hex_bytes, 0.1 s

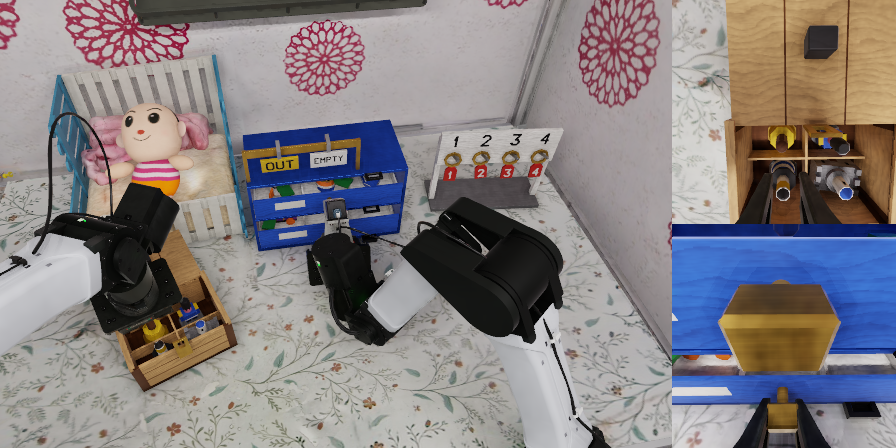R -8 706 581, -15 32 93, 99 0 16, 20. L -274 646 396, -18 94 29, 86 1 51, 21. Camera 745, 0 76 66, 100 0 0

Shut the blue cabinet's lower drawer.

800800800800800800E7A800800800800800800C43
